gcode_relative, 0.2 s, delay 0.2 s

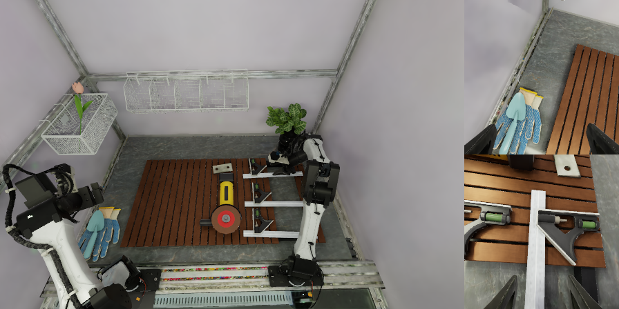R 435 -281 83, 4 69 -72, 99 5 11, 53. L 217 426 269, 66 23 -72, 34 -94 0, 94. Camera -123 -64 883, 63 -2 -77, -3 -100 0

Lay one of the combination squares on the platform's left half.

T1 G91 G1 X-1.0 Y0.6 Z-9.9 A0.4 B1.6 C-0.3 S52.8
